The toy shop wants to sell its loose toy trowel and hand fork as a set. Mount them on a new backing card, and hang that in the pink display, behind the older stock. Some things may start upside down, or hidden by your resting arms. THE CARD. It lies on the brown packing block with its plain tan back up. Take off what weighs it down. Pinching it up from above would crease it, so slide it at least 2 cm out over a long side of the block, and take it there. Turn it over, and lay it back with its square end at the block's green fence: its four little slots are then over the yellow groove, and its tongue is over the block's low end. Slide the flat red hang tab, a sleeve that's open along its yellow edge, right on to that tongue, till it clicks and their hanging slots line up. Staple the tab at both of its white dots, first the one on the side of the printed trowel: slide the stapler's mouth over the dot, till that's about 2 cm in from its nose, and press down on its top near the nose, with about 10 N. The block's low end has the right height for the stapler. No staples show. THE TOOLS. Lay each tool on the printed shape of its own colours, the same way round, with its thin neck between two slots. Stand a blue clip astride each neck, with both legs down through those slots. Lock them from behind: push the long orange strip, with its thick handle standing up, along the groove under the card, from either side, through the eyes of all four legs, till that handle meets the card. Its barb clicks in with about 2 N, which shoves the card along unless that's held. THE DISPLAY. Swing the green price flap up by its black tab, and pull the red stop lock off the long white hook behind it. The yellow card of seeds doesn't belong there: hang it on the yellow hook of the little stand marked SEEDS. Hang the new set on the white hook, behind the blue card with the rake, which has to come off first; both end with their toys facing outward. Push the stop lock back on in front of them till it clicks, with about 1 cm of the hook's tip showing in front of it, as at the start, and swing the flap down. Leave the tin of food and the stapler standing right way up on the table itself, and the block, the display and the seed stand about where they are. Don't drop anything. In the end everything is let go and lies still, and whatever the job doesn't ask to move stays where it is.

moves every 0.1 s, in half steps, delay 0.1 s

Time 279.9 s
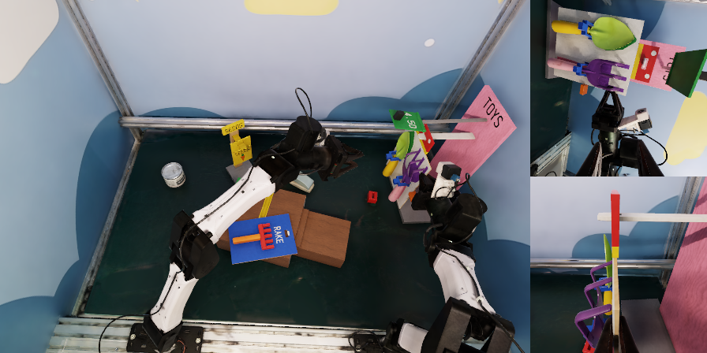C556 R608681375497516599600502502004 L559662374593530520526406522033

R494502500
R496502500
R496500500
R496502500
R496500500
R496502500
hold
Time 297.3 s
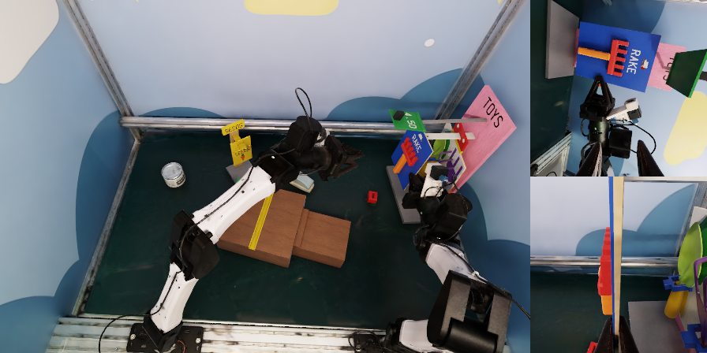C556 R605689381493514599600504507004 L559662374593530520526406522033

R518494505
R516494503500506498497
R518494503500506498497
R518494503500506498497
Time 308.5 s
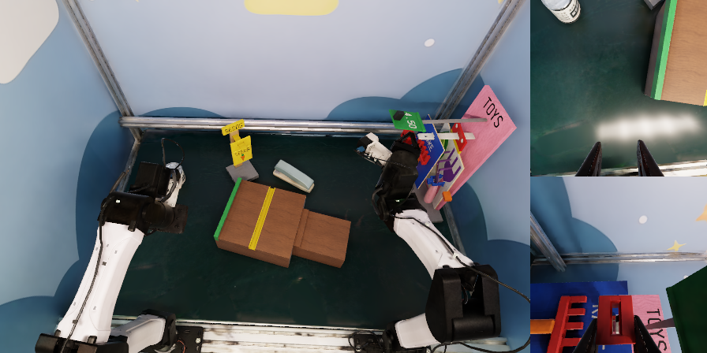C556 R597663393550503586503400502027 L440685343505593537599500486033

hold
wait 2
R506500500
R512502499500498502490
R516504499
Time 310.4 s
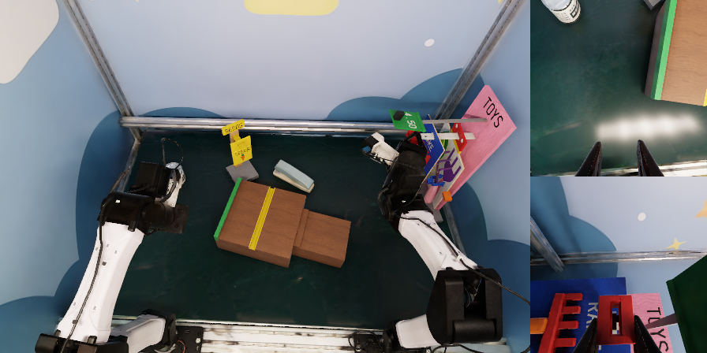C556 R600663393549503587504400501027 L440685343505593537599500486033

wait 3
R508500498500504498490
R518500495500508498490
R518500495500508498490
R518498495500508498490
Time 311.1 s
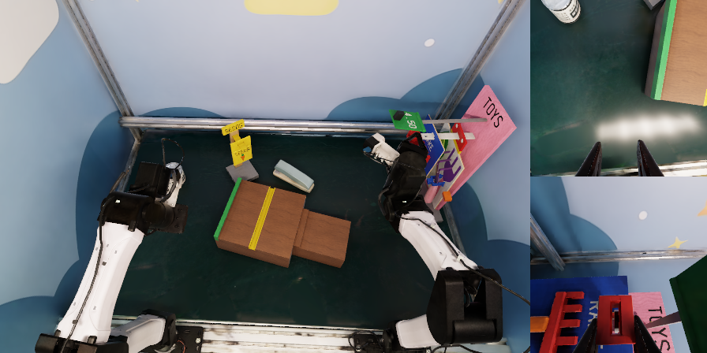C556 R601663393550503587504400501028 L440685343505593537599500486033

R518498495500508498490
R520500497
R524498499500504498490
R528500501500502498490
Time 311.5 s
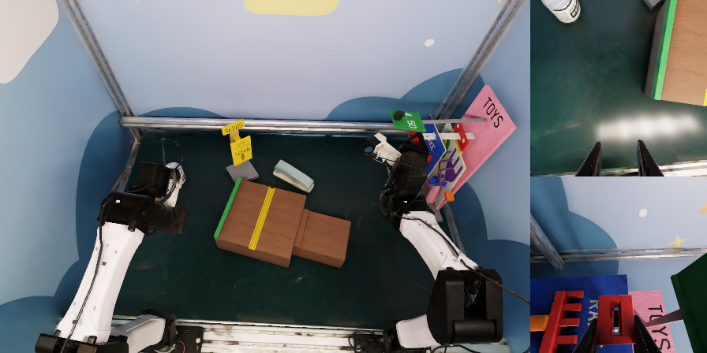C556 R602663393550503586504400501028 L440685343505593537599500486033

R526500503
R524500501500502498490
R518500501
R514502499
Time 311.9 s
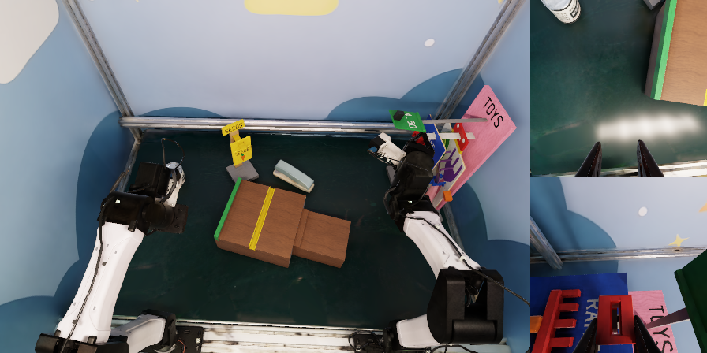C556 R605663393549503587504400501028 L440685343505593537599500486033

R508502500
R508502500
R508500500
R508502500
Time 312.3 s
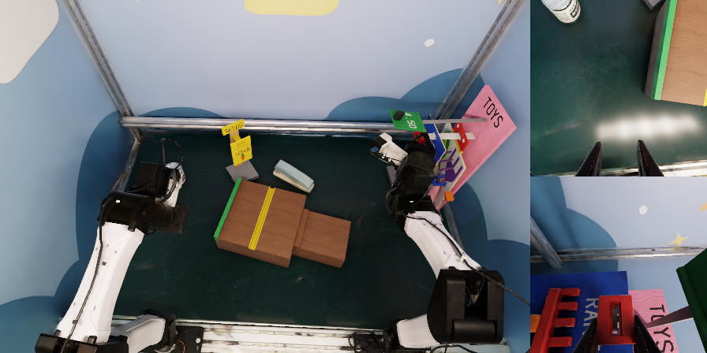C556 R606663393549503587504400501028 L440685343505593537599500486033

R508500500
R506502500
R506500500
R506500500
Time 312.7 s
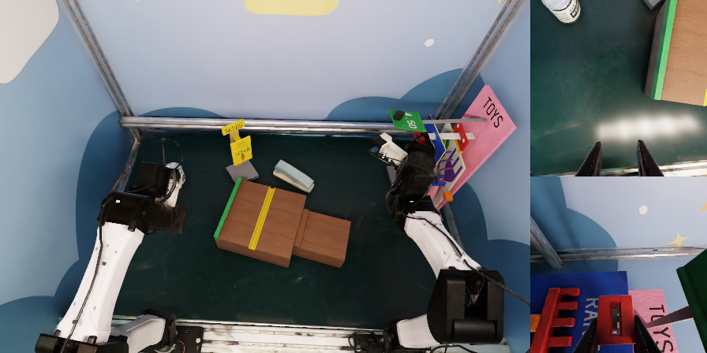C556 R606663393549503587504400501028 L440685343505593537599500486033

R506500500
R506500500
R506500500
R506500500
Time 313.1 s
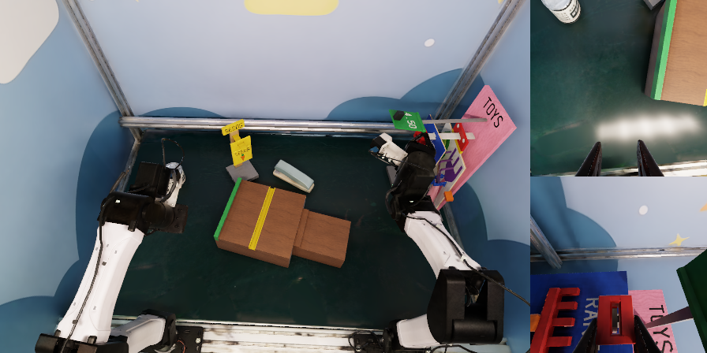C556 R606663393549503587504400501028 L440685343505593537599500486033

R506500500
R506500500
R504500500
hold
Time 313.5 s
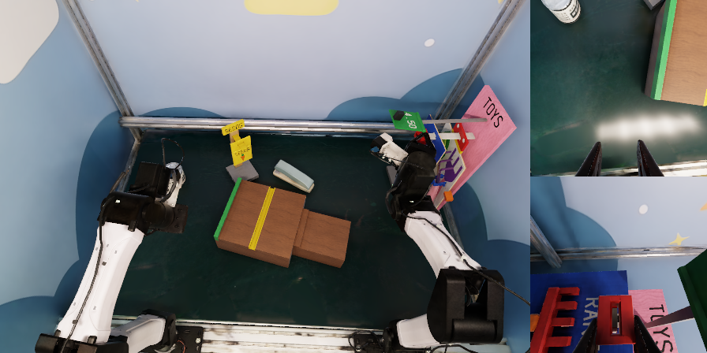C556 R606663393550503587504400501028 L440685343505593537599500486033

hold
hold
hold
hold
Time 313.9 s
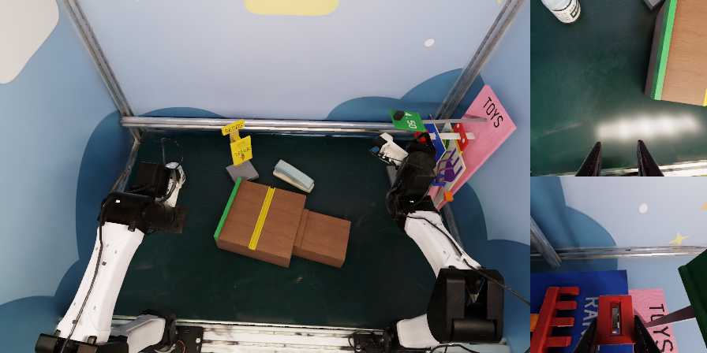C556 R606663393550502587504400501028 L440685343505593537599500486033

hold
hold
hold
hold
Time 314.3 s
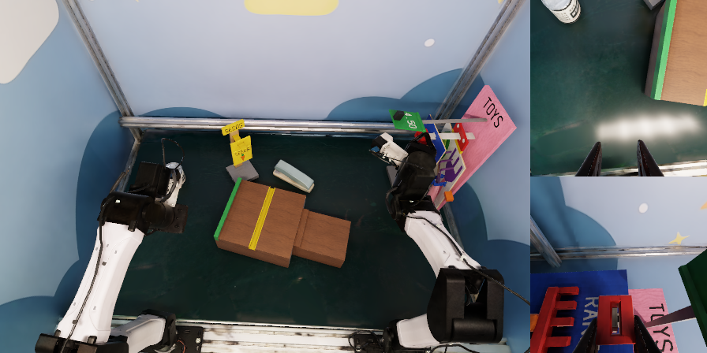C556 R606663393550502587504400501028 L440685343505593537599500486033

hold
hold
hold
hold
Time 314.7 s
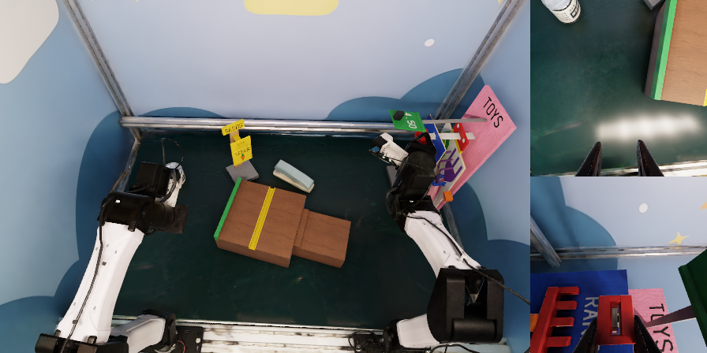C556 R606663393550502587504400501028 L440685343505593537599500486033

hold
hold
hold
hold
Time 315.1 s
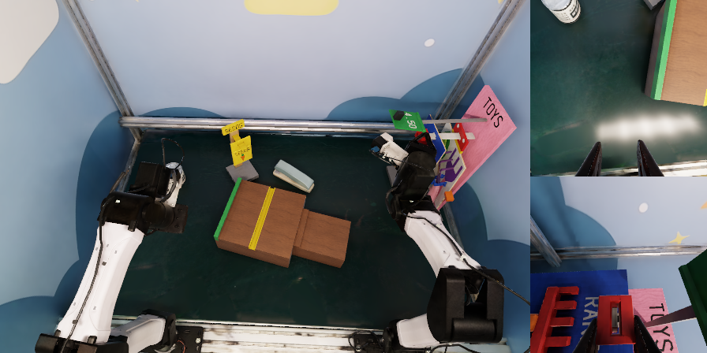C556 R606663393550502586504400501028 L440685343505593537599500486033

hold
hold
hold
hold
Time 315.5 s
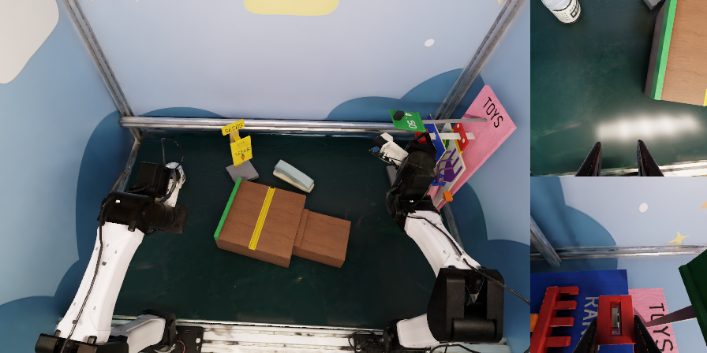C556 R606663393550502586504400501028 L440685343505593537599500486033

hold
hold
hold
hold
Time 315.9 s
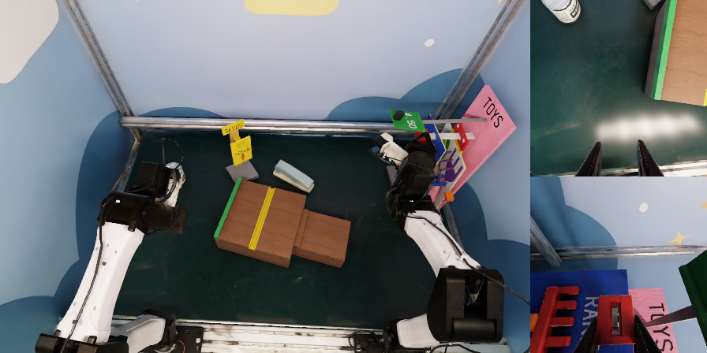C556 R606663393550502586504400501028 L440685343505593537599500486033

hold
hold
hold
hold
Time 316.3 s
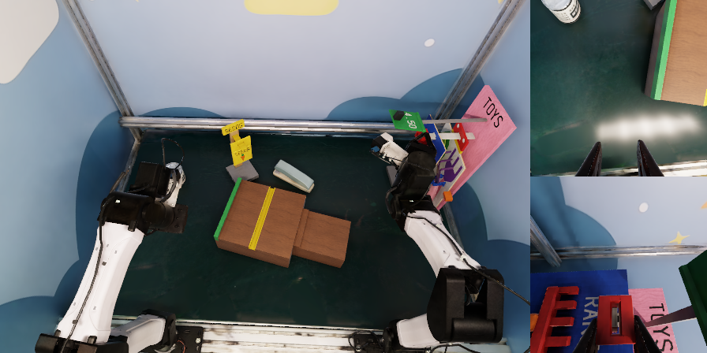C556 R606663393550502586504400501028 L440685343505593537599500486033

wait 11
R504500502
R510500501
R514500503
R518502503
R518500503
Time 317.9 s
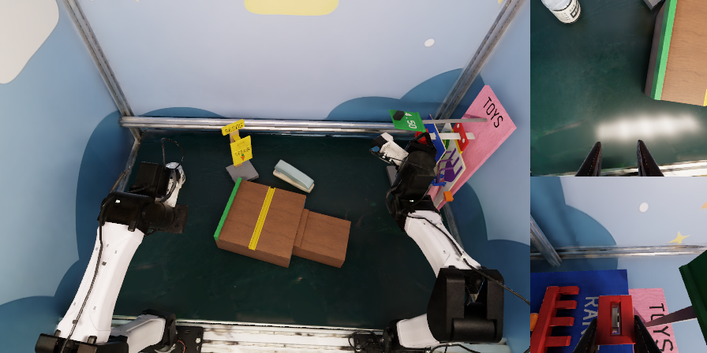C556 R607663393551503586504400501028 L440685343505593537599500486033

R514500503
R512500503
R510500503
R510500503
R510500503
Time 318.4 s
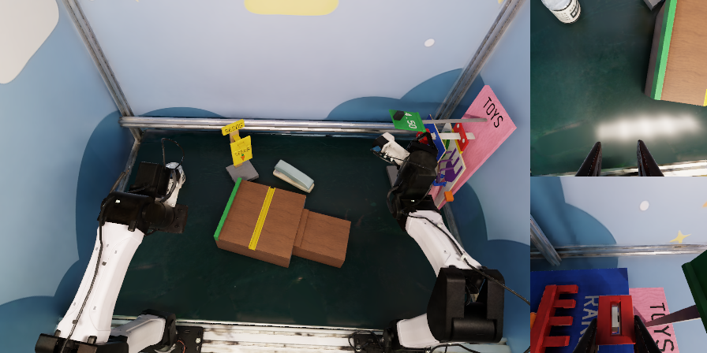C556 R608663393551503586504400501028 L440685343505593537599500486033

R508500502
hold
hold
R496500502
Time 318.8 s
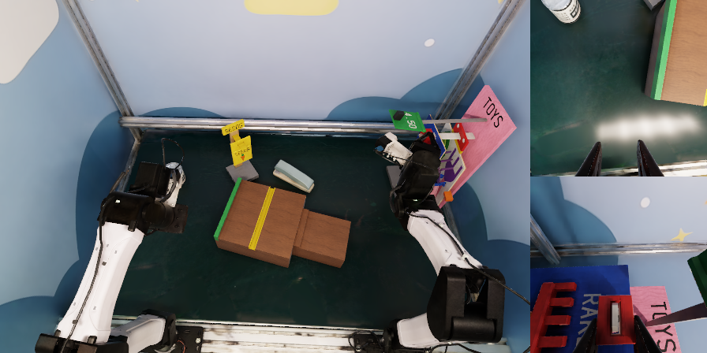C556 R609663393551503586504400501028 L440685343505593537599500486033

R496500502
R496500502
R496500502
R496500502
R496500502
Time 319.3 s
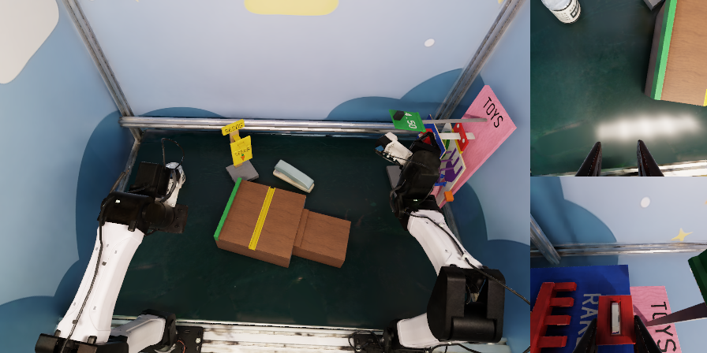C556 R609663393551503586504400501028 L440685343505593537599500486033

R496500502
R496500502
R496500502
R494500502
R494500502
R494500500
R494500500
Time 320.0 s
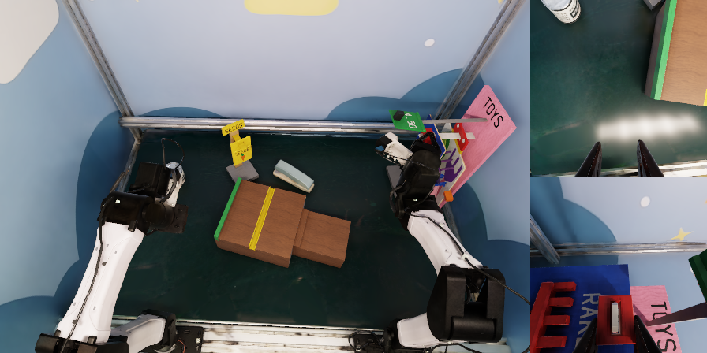C556 R610663393551503586504400501028 L440685343505593537599500486033

R494500500
R494500500
R496500500
R496500500
R496500500
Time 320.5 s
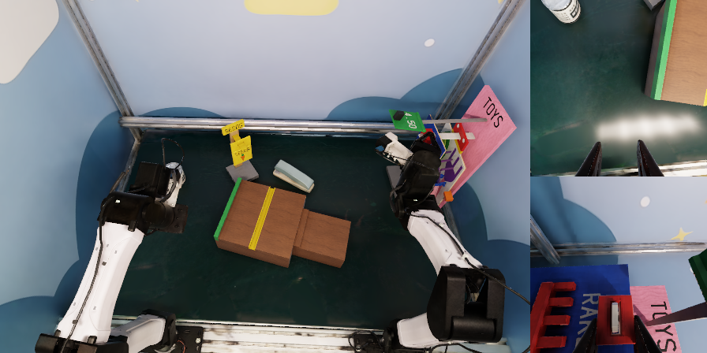C556 R610663393551503586504400501028 L440685343505593537599500486033

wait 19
R494500500
R488500499
R488500499
R490500499
R494498498
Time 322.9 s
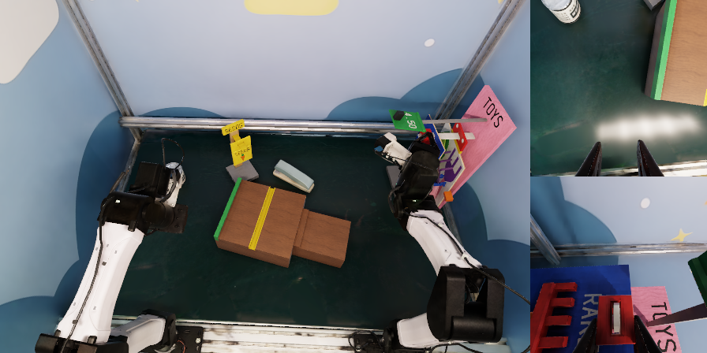C556 R609664393551503586504400501028 L440685343505593537599500486033

R496498498
R496498498
R496498498
R496498500
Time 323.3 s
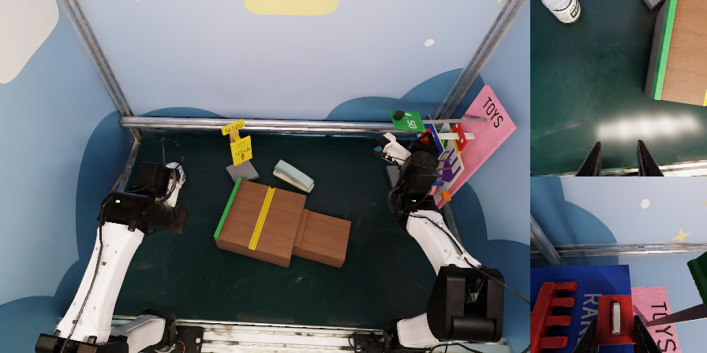C556 R609664393551503586504400501028 L440685343505593537599500486033

hold
hold
hold
hold
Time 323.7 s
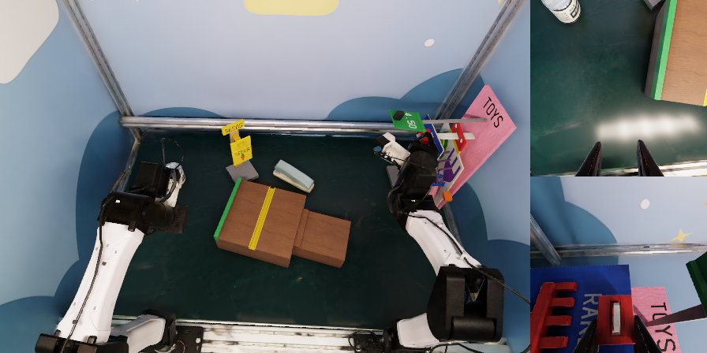C556 R608664393551503586504400501028 L440685343505593537599500486033

hold
hold
hold
hold
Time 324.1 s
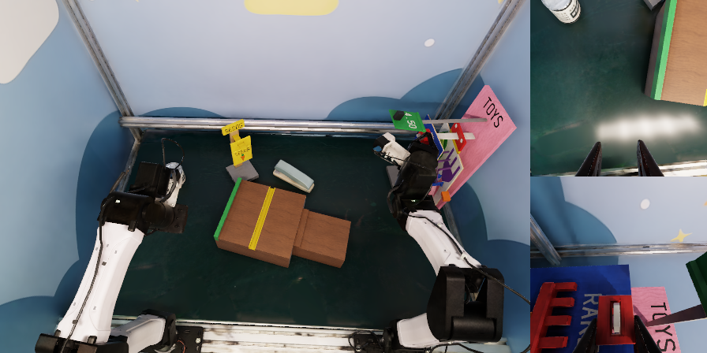C556 R608664393551503586504400501028 L440685343505593537599500486033

hold
hold
hold
hold
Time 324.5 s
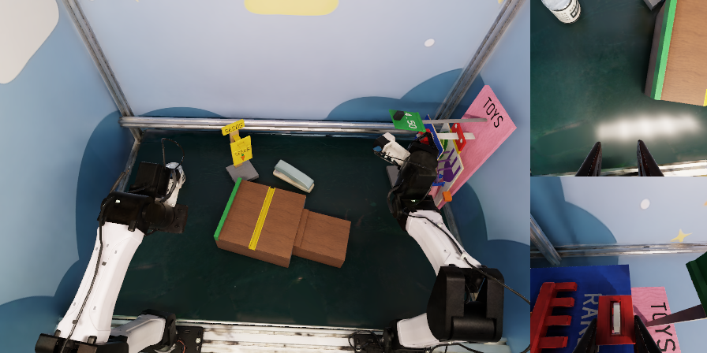C556 R608664393551503586504400501028 L440685343505593537599500486033

hold
hold
hold
hold
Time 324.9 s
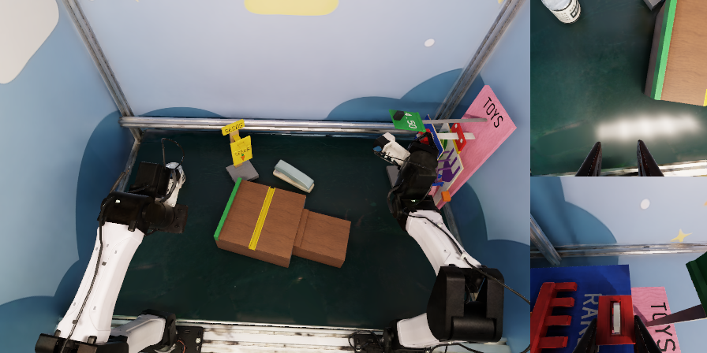C556 R608664393551503586504400501028 L440685343505593537599500486033

hold
hold
hold
hold
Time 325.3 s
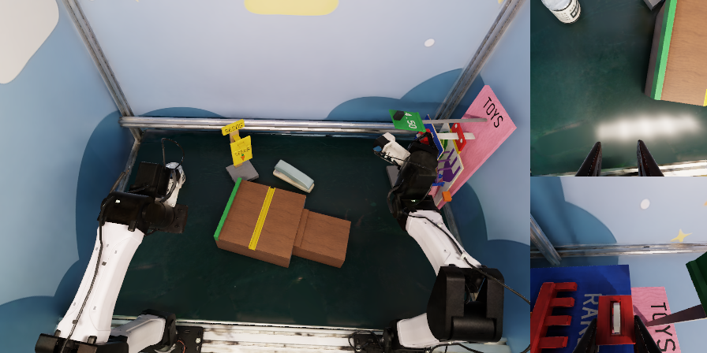C556 R608664393551503586504400501028 L440685343505593537599500486033

hold
hold
hold
hold
hold
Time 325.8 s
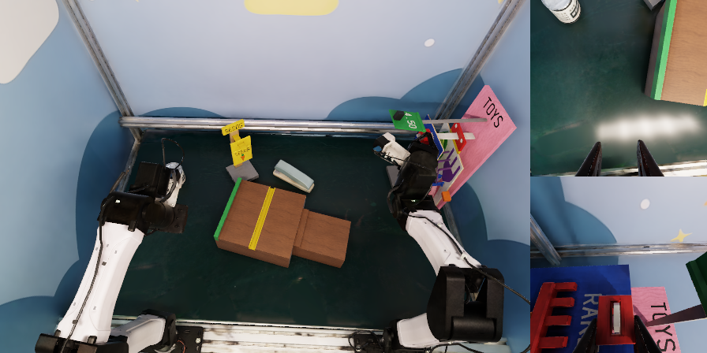C556 R608664393551503586504400501028 L440685343505593537599500486033

hold
hold
hold
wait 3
R500498500500502500519
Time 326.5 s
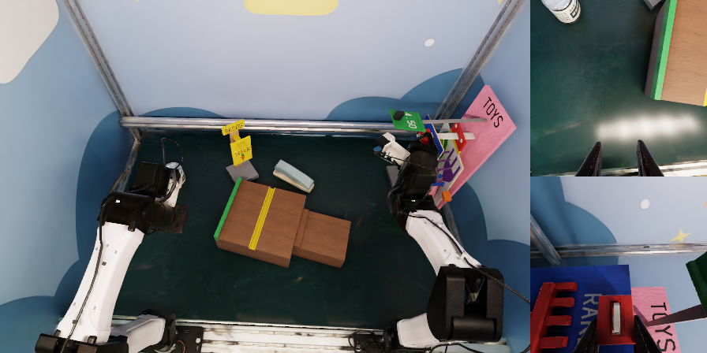C556 R608664393551503586504400501028 L440685343505593537599500486033

R500498500500502500519
R500498500500502500514
hold
hold
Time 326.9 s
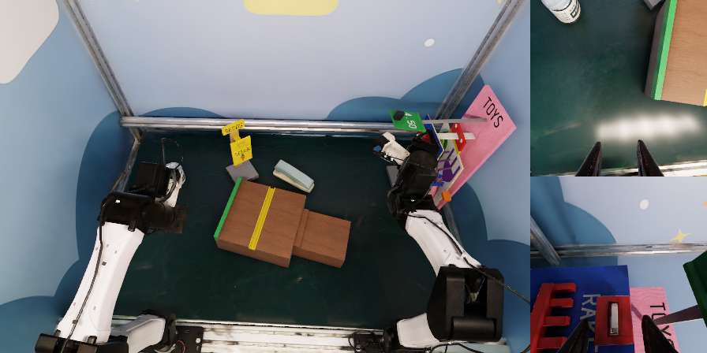C556 R608663393551502586504400501045 L440685343505593537599500486033

hold
R488510471496500500500
R475518443
R455524404482502499500
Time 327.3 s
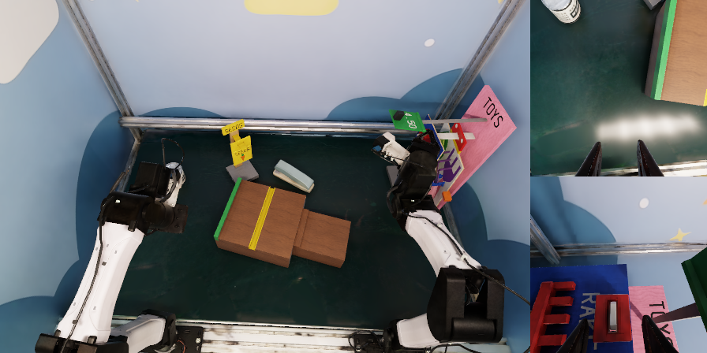C556 R607663391552502586504400501046 L440685343505593537599500486033

R446532385470508496500
R424498396462500494460
R409472411458492494460
R423436486464488496475
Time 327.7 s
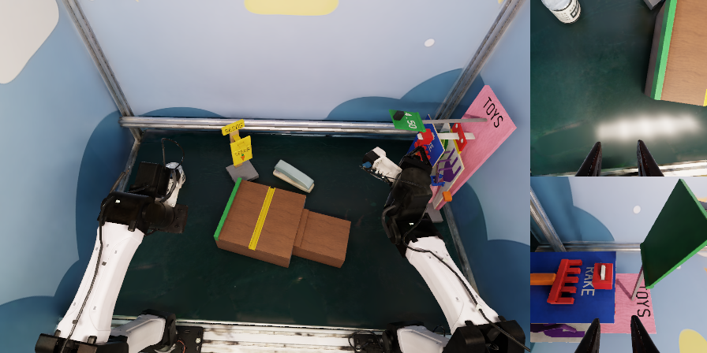C556 R594657375549507587502400507014 L440685343505593537599500486033

R441404553476486497500
R481434593478494495500
R500486606472496491500
R500564578467498490500
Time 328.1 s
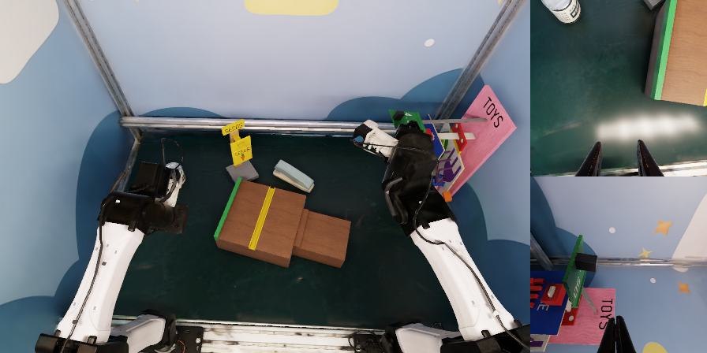C556 R585633380543508590502400508000 L440685343505593537599500486033

R495602550472500491500
R487604521482498495500
R488590507492498498500
R492576506
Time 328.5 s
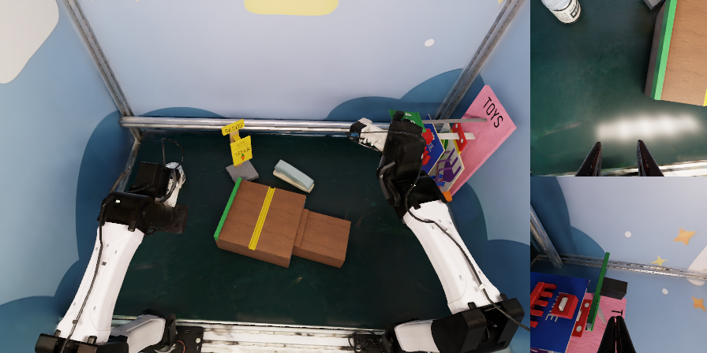C556 R585643387544517588500402519000 L440685343505593537599500486033

R500564504504496502500
R510560505506496502500
R518566505502496498500
R528566507
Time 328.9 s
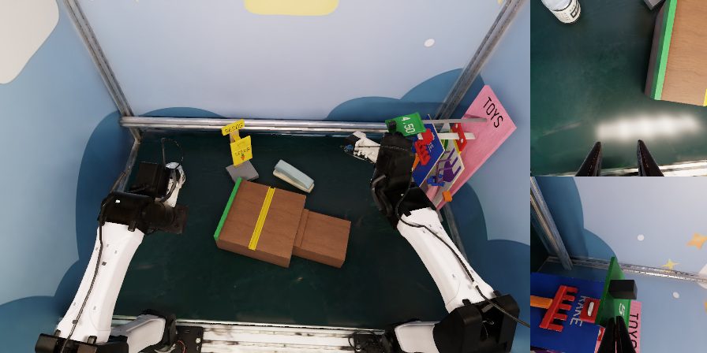C556 R585653387544518588500402519000 L440685343505593537599500486033

R538564508
R545552510
R547540512
R543528514500498498500
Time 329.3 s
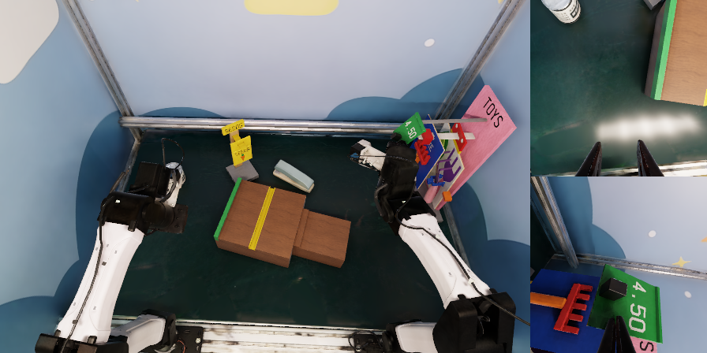C556 R591661387544518588500402520000 L440685343505593537599500486033

R539520514
R525520513
R517522511
R509524510
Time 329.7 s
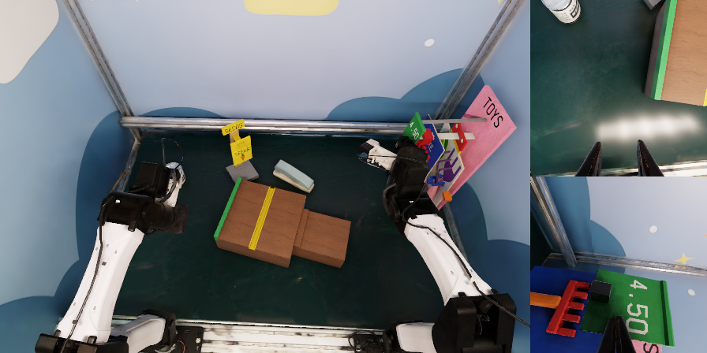C556 R595661388543517588501402519000 L440685343505593537599500486033

R507524510
R508524508
R508526508
R508526508
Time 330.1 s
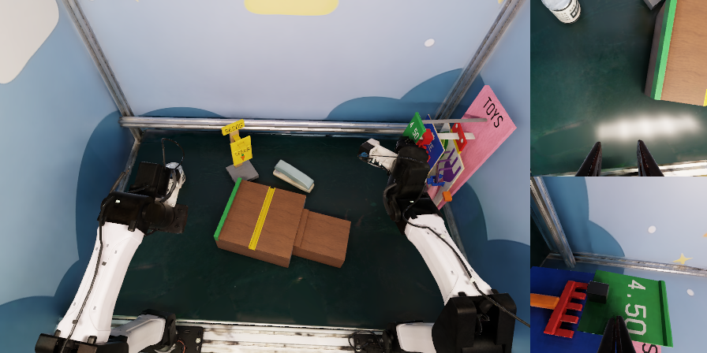C556 R595661388543516589500402518000 L440685343505593537599500486033

R506526506
R504520504
R502510500
hold
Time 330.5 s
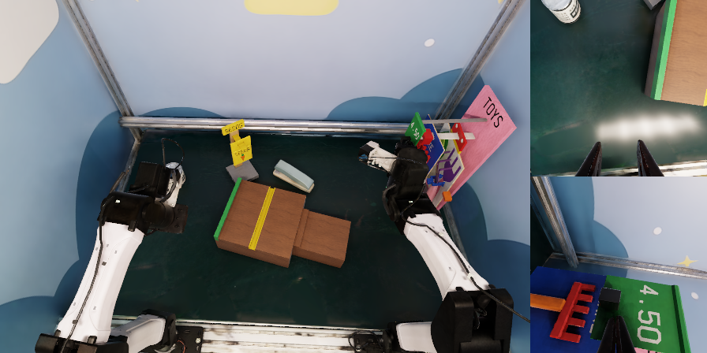C556 R596664389543518589499402520000 L440685343505593537599500486033

hold
hold
R477504481500504502500
R454508464498508502500
R444528427488522531500
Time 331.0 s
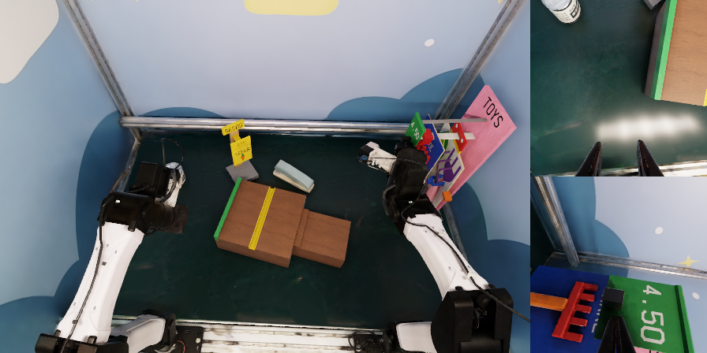C556 R596666388544519588499402521000 L440685343505593537599500486033

R442534395481534559500
R471536371478548575540
R497534362476558579540
R497546366470560586540
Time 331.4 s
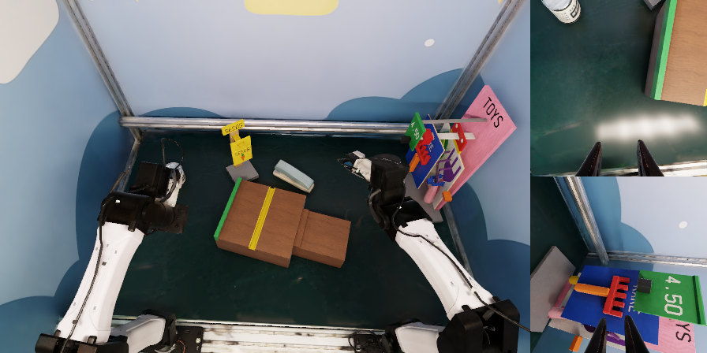C556 R585671377546537581525407528027 L440685343505593537599500486033

R483558371465554590540
R469552371465550598540
R459550370463546604533
R453552368460544606517
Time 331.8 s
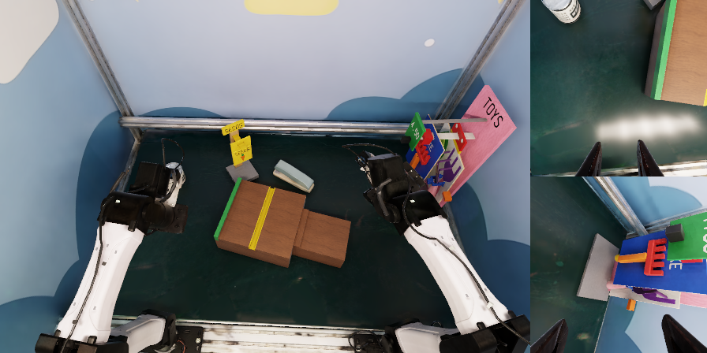C556 R583674363540564565569432525087 L440685343505593537599500486033

R449548366460540606507
R469546373463540590500
R484540383466538576500
R487534403471530560500
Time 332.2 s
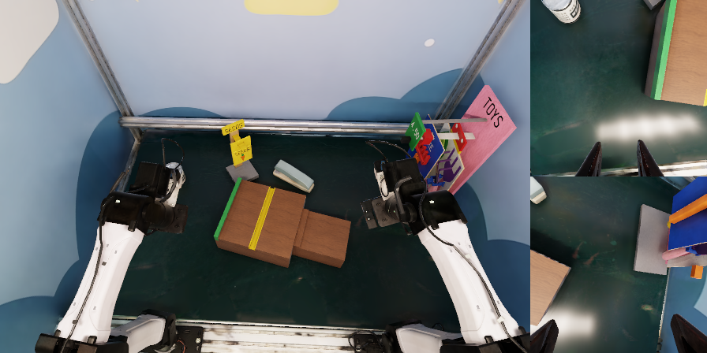C556 R579681348515586549596475515098 L440685343505593537599500486033

R486534421474522547500
R481522443482512531500
R482514457485504521500
R484506467489502513500
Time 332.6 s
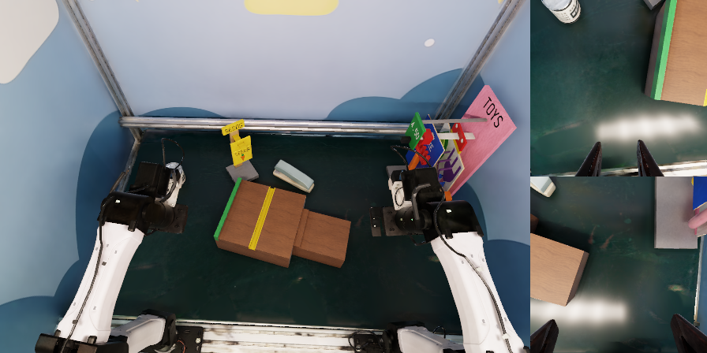C556 R580685340502591542600495505098 L440685343505593537599500486033

R490506468490500509500
R492506470490500505500
R494504470490500505500
R495502474492500502500
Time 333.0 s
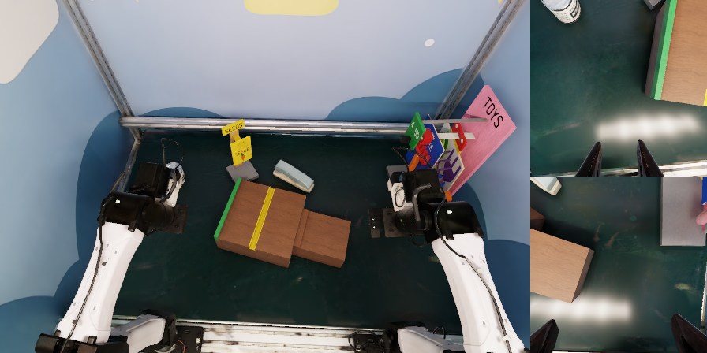C556 R579685339499592540600499505098 L440685343505593537599500486033

R497502482494500502500
R497500490
hold
hold
